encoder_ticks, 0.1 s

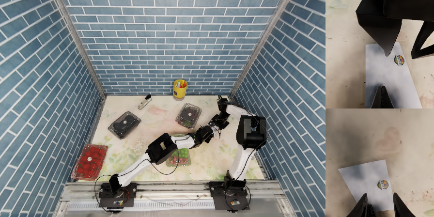R joints -4 116 86 -58 0 45, 380 -336 39, 1 0 -100, -76 -65 0, 36. L joints -62 151 113 5 -14 -12, 357 -275 14, 60 -60 -53, -69 -72 4, 0. Camera -123 68 874, 63 -2 -77, -1 -100 1
1999,3372,3023,1386,2049,2562,36,1348,3768,3339,2104,1888,1913,0

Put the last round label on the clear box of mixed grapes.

1997,3385,2982,1433,2049,2560,37,1349,3772,3344,2084,1892,1911,0
